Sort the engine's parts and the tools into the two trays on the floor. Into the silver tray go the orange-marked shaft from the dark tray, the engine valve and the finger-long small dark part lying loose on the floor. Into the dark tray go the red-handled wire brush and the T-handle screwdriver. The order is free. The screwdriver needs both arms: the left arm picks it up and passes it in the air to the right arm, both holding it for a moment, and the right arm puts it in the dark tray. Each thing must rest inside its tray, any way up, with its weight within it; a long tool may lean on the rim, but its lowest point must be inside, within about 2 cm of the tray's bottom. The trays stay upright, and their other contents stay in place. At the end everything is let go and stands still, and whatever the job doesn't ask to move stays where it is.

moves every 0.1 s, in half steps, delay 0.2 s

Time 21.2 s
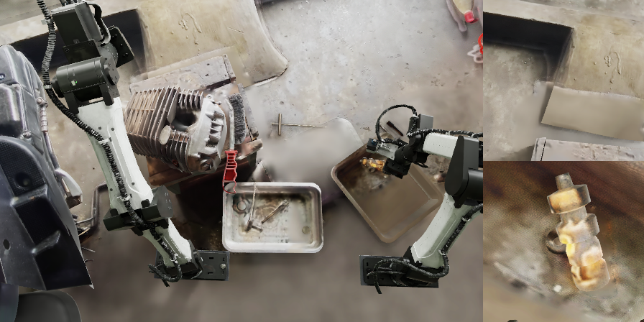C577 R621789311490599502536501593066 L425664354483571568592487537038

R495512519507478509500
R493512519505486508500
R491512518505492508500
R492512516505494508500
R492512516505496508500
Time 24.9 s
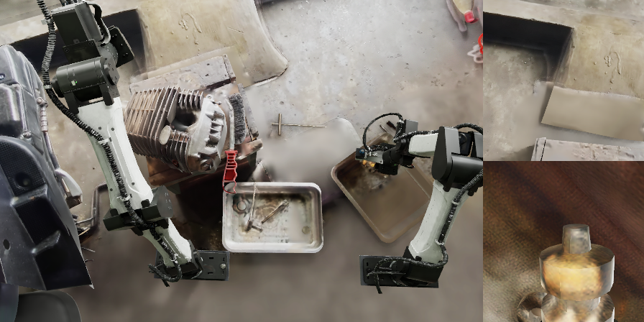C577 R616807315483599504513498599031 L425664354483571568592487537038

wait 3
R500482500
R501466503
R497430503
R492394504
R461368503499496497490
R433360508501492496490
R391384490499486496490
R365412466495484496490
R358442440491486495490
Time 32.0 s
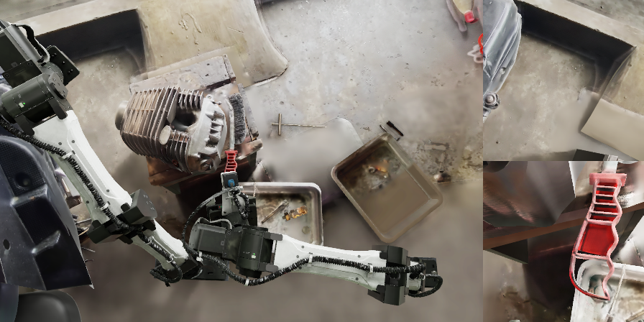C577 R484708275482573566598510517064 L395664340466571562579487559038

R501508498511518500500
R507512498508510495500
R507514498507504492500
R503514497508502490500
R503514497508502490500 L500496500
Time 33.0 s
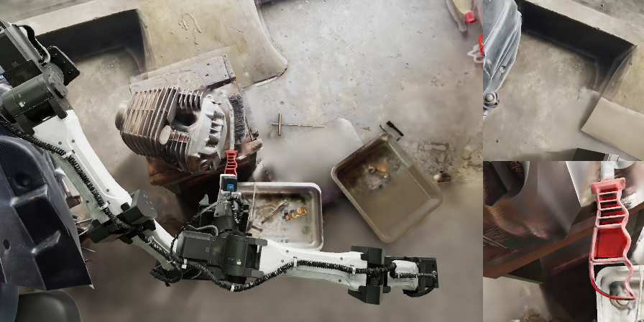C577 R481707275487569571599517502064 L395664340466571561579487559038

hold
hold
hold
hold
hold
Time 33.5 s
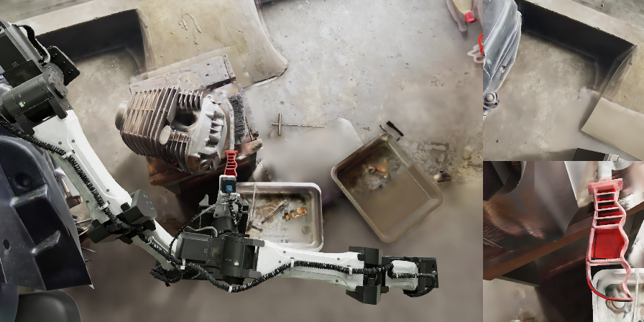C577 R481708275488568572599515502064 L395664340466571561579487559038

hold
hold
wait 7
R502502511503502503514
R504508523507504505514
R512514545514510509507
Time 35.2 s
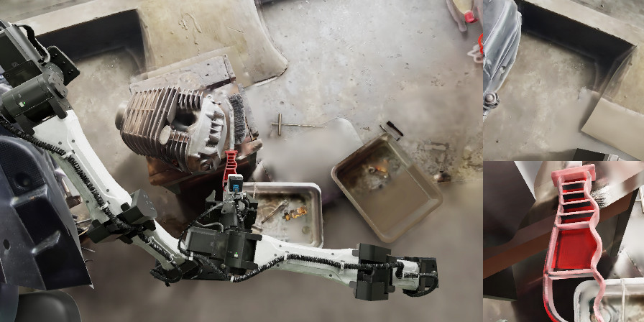C577 R487721281495564577599510497078 L395664340466571561579487559038

R483486536516506521500
R479486529511504517500
R485484524509502512500
R493488521505502508500
R497490520505502504500
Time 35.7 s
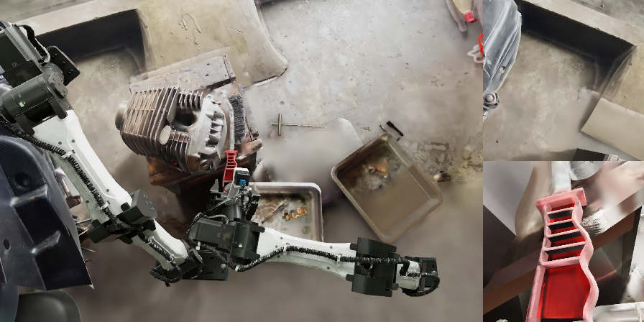C577 R487724287494557582598519494078 L395664340466571561579487559038

R500490519505502504500
R500490519
R500490519
R500488517
R500490511
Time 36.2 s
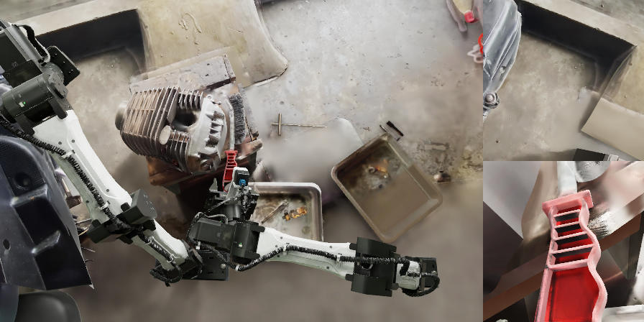C577 R486724288493556583598521494078 L395664340466571561579487559038

R499492504
R498494499
R499496497
R499496497
R499496497
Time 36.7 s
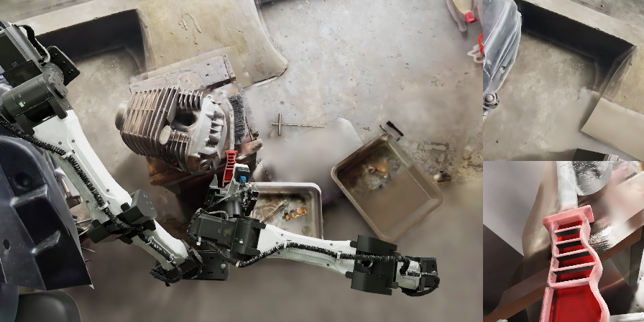C577 R486723290493554584597522494078 L395664340466571561579487559038

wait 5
R500498500500500500460
R500498500500500500460
R500496500500500500460
R500496500500500500462
R500496500500500500466
R500498500500500500466
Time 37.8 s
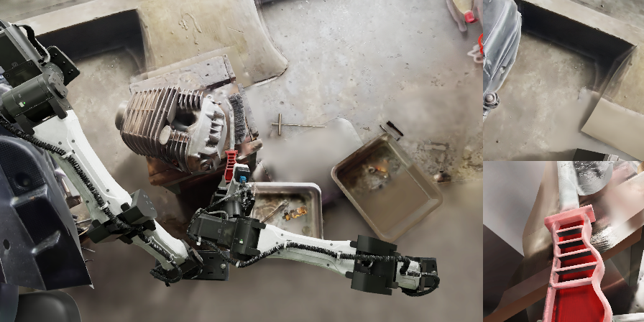C577 R486723290493554584597522494035 L395664340466571561579487559038

R500498500500500500466
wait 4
R506480500504500499490
R513462500509500499490
R527432501513500500490
R544406503515502499490
R559410513511502493490
R567428522507502488490
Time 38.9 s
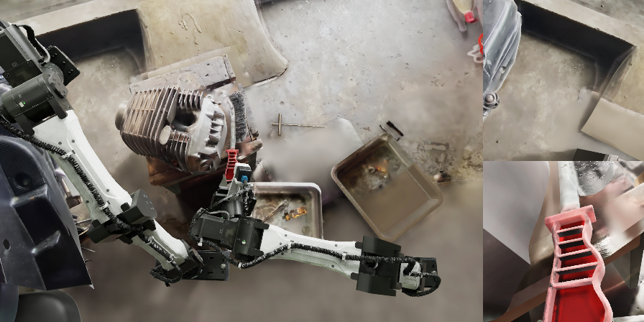C577 R487718290492553585597523494035 L395664340466571562579487559038

R591470548496500471490
R615502576486500457490
R636528594475498446490
R643542592465492445490
R643554575458484446490
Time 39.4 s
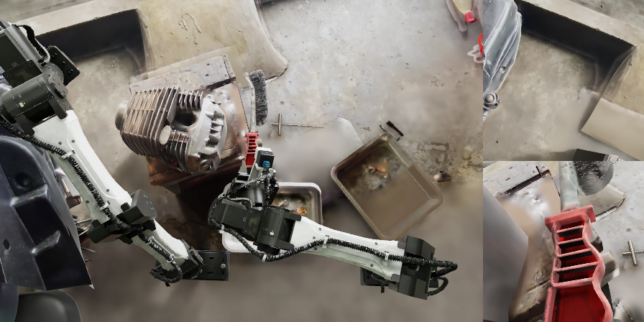C577 R503704299499552585598515492035 L395664340466571562579487559038

R641560562452480451490
R638568548448476456490
R636572541445474463490
R638578529443472469490
R637580522440472476490
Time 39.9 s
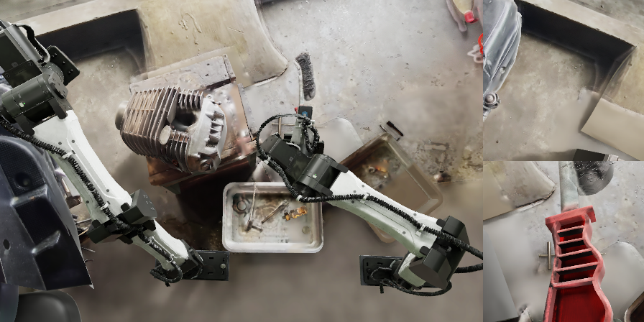C577 R535711317517568571598483492035 L395664340466571562579487559038

R635580508442470485490
R632582501443468492490
R631584486444466501490
R626582482446464508490
R619582471453464519490
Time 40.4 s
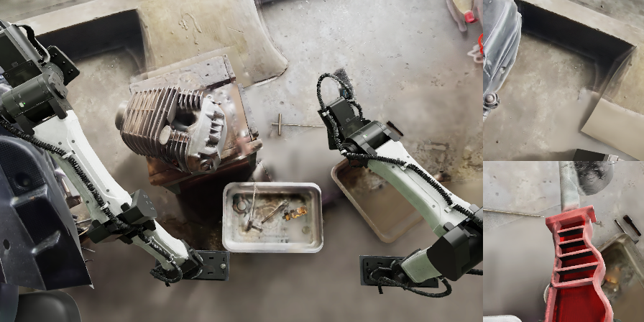C577 R570724323525585546594468508035 L395664340466571562579487559038

R613580464456462527490
R607580451465460538490
R599574451473460546490
R589572441487460555490
R581570440497458561490
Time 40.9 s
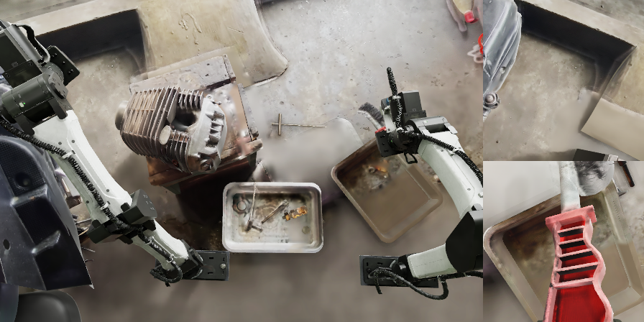C577 R603739314516597519594480526035 L395664340466571562579487559038

R567566439513458564490
R556562446526458565490
R541560451543460562490
R535560457555462558490
R531568462566466552490
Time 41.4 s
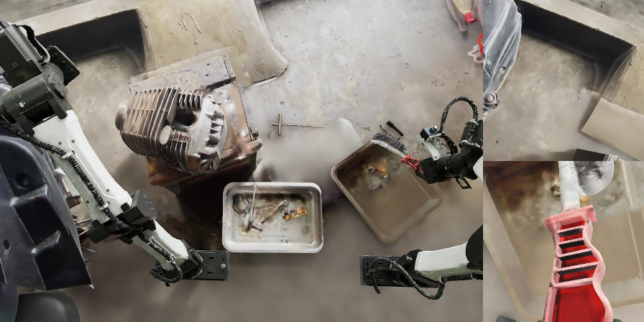C577 R629751297487598514593507537035 L395664340466571562579487559038

R530574470575468544490
R530586475588474532490
R533592480597480520490
R516606491588486510490
R504614508577488504490
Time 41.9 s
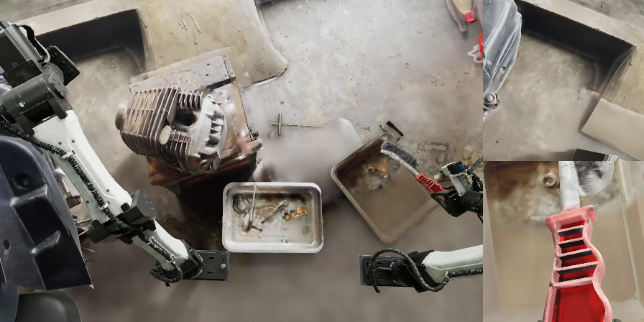C577 R644767283466585540587512548035 L395664340466571562579487559038

R485600524559490502490
R475582529545492504490
R482550532537496505490
R485532531531500507490
R482512527528502510490
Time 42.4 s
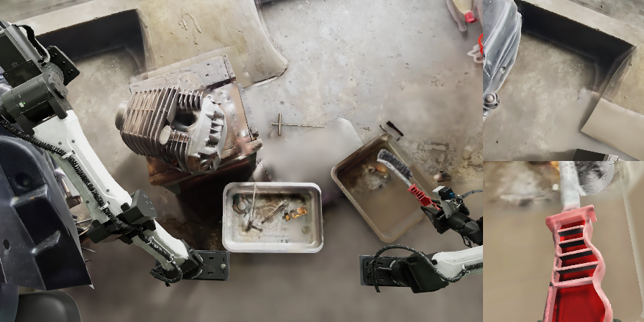C577 R647791278463573557584499555035 L395664340466571562579487559038

R473500522524502515490
R465494519523502519490
R462492516522502523490
R460492515520504522490
R460492515519504524490
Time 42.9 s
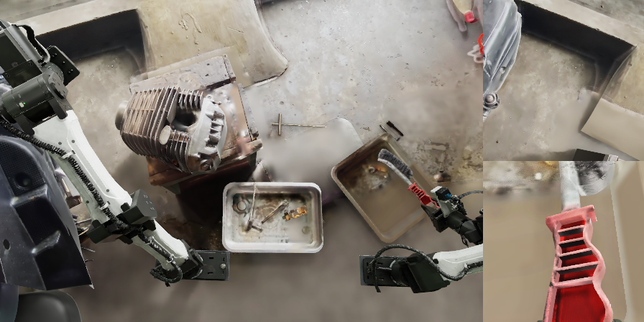C577 R650794280466573560582492556035 L395664340466571562579487559038

R463490514518504521490
R472486513517504517490
R480484514514502514490
R486484510511502510490
R487488506508502507490
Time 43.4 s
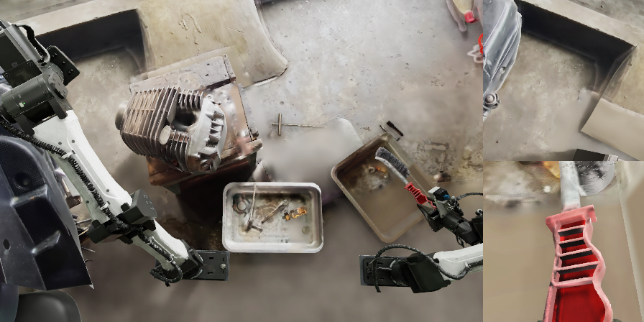C577 R647795281463568563583494555035 L395664340466571562579487559038

R490494503504500506490
R492498499
R496500499
R497500497
R497500497
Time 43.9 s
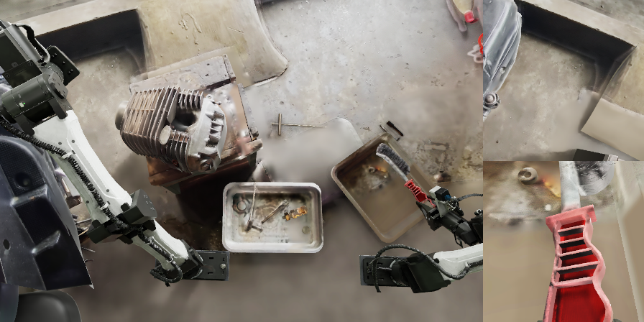C577 R645793283461563567584494554035 L395664340466571562579487559038

hold
hold
hold
hold
hold
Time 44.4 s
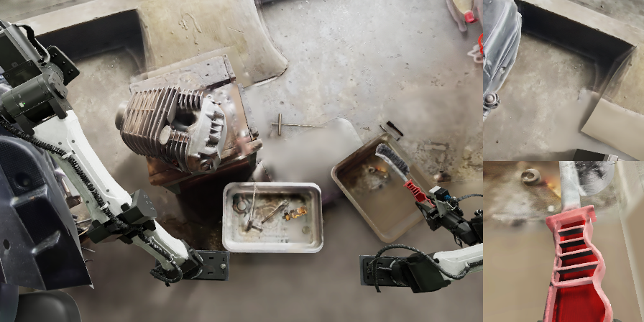C577 R645793282460563567584495555035 L395664340466571562579487559038

hold
R503510499495500496490
R503518499493500495490
R503526499489500494490
R505534498488500491490
R507540498485502488490
R508540501486500486490
R510538502486502486490
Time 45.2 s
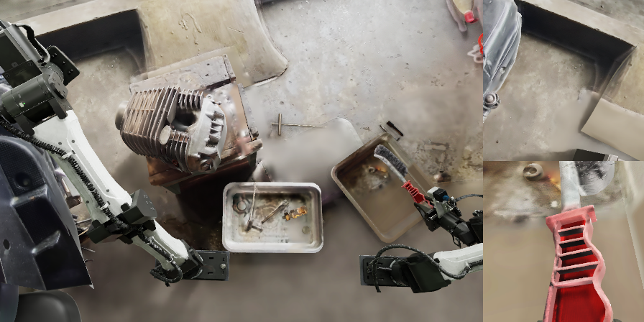C577 R644795282460564565584497555035 L395664340466571562579487559038

R512536502486502486490
R513528500490502488490 L497480501507500505500
R513520500491502488490 L494462504516500508500
R513516500493502489518 L502428513528500517500
R513516500493500489518 L510406520536502524500
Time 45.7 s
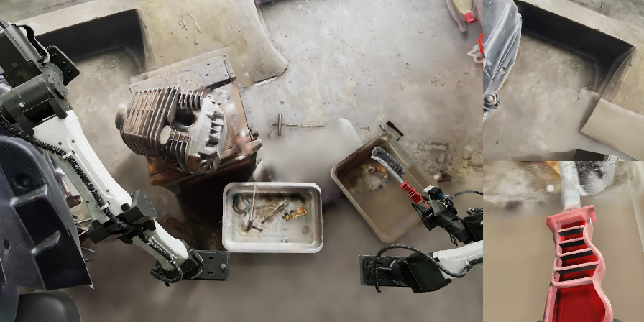C577 R644799282462568563584496555035 L395663341466570562579486559038

R515516501493500489517 L544416550534510525500
R511516500493500491500 L576438578528516523500
R511494500492500493500 L613482607513524517500
R511474500495500496500 L629518615502524513500
R511434504496502499500 L626556609490520509500
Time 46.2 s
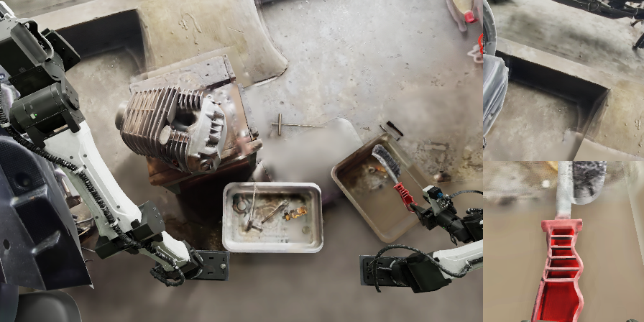C577 R645800282464570562584495555052 L404645346462550578585486551038

R516396510497504501500 L622584610482518508500
R515390524488510509500 L613620607475514506500
R504404531477516522500 L609640599471512504500
R488432540462526533500 L604658582469510504500
R486444546452536540500 L599674572467508503500
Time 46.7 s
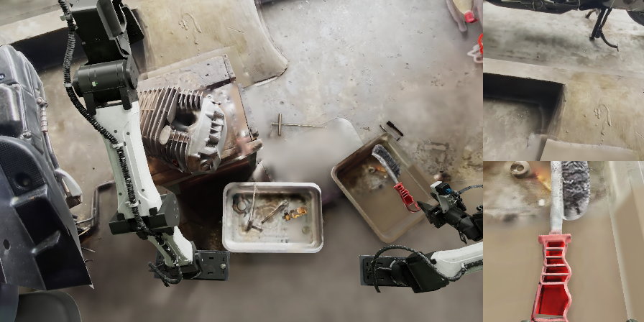C577 R647789284465572561585496553052 L433650363475550583594491534038

R489450555446544538500 L607684558467506503500
R493452559444550533500 L616680550469508504500
R491456561441554528500 L633664531473508503500
R488460562440556525500 L644646518480510503500
R488460564442560519500 L652628497484510503500
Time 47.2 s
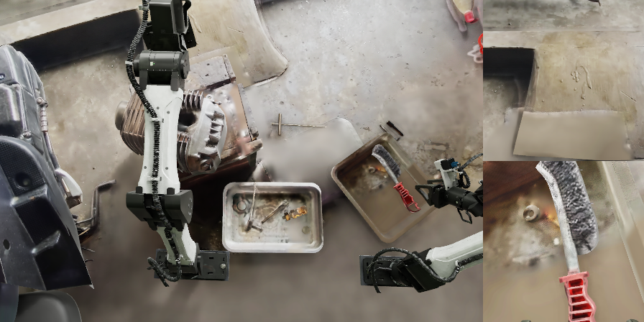C577 R641781295458578546590528534052 L457674372483563576597497524038

R484460567444562514500 L655614484489508502500
R479460565445564510500 L653592466494508500500
R474460565446564508500 L651572452500508500500
R472458566448566503500 L646564442503508499500
R468460565449566499500 L642550436508506496500
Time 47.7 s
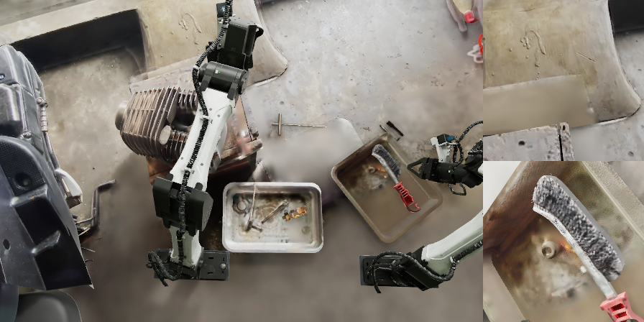C577 R634778309460587530590544493052 L490693368493569572599499511038

R459462560452568498496 L631562443510504497500
R456464556453570496500 L622584451509504499500
R451464553456572493500 L603620463508500503500
R447464551457572489500 L589648471504498506500
R443468547460574488500 L571682481503496510500
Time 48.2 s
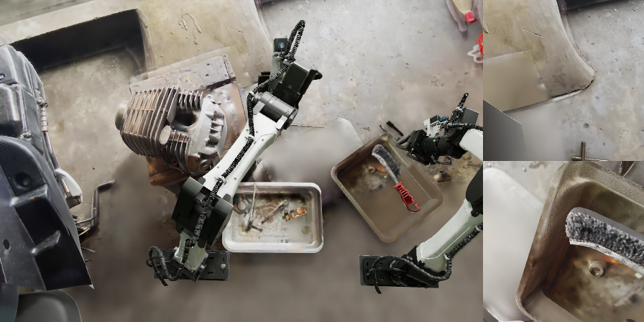C577 R623772324467593518579537452048 L521705355503568574600497499038

R439468544462574486500 L559714485497496514500
R437468539467576484500 L536730483496496518500
R434464536470578483500 L522724480498496516500
R429462532473578482500 L505716474500494517500
R427460531477578481500 L493712472500494517500
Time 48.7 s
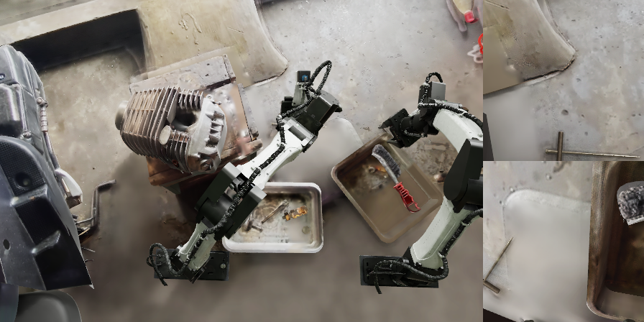C577 R606766335476597509556521420048 L535734351503567574600500496038

R427458525480580480500 L478712462500494517500
R425458520484580479500 L463714455500494519500
R436460513488574481500 L453694447500494519500
R445464510490568481500 L451674446500494517500
R470472506493554483500 L458630453499496515500
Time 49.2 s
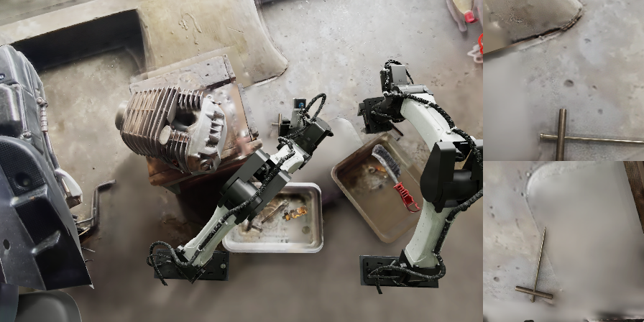C577 R587759342486599506520509402048 L535770347498568574600506497038

R488478504495544483500 L464600459500496513500
R506486500497530486500 L467570467500496513500
R514488503498518489500 L469558468498496512500
R517488506500510489500 L468558465495496515500
R516488508501506492500 L465562462492498516500
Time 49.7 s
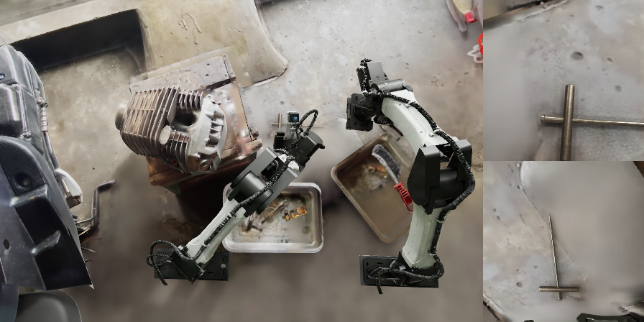C577 R578756343492600504494504400048 L533783344497566575600507498038

R514488507501504492500 L464564459491498518500
R514490507501502492500 L464564459491498518500
R512492507501502492500 L467558462490498516500
R510496502 L477538475494498511500
R507500498 L490512492
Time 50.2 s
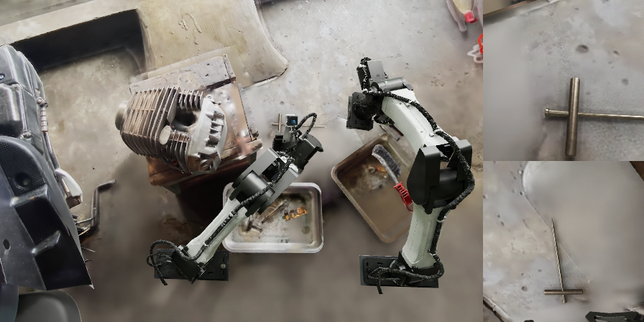C577 R579755344494600505491504400048 L531788341494566575599510498038

R504500499
L501496503
L502496501
hold
hold
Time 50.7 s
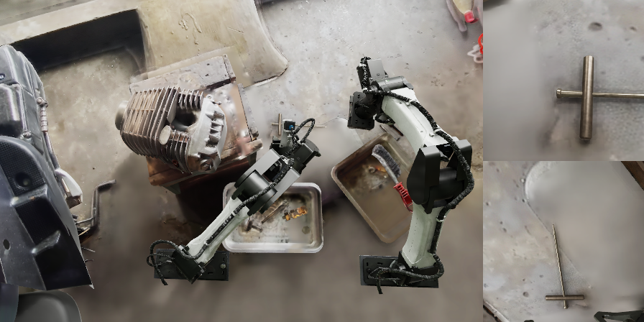C577 R580754344497600504491504401048 L528791339491567574599514499038

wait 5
L506506513
L511514523
L515534541
L513558553498500499500
L501570545495500502500
L488568534492500504500
L483556524490500505500
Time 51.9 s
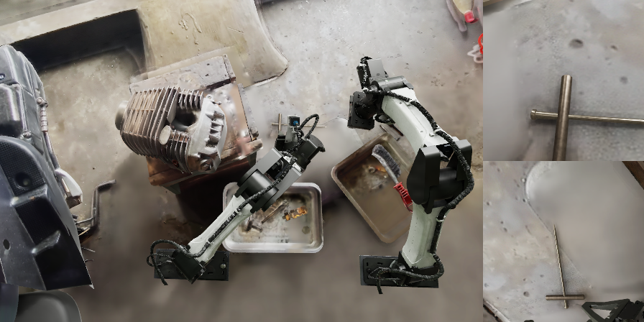C577 R580754344497600504491504401048 L534794345493565576599510500038

L489548517492502504500
L493542512493502502500
L491544507493504502500
L488536504493504502500
L490528505493504502500
